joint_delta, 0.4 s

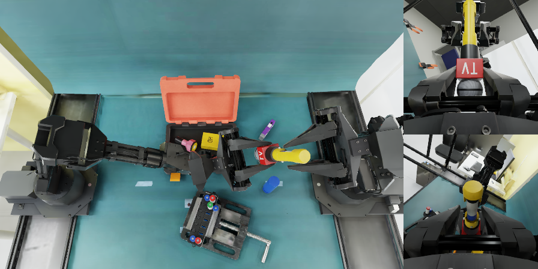R joints 2 -51 37 11 27 -37, -33 -173 410, -12 97 -22, 88 21 44, 34. L joints 2 28 6 6 -70 24, 0 -149 333, -6 -82 57, -89 -22 -41, 40. Camera -202 -7 873, 42 1 -91, 0 -100 -2

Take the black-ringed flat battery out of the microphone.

R500498503499496497466 L498500500499501500460
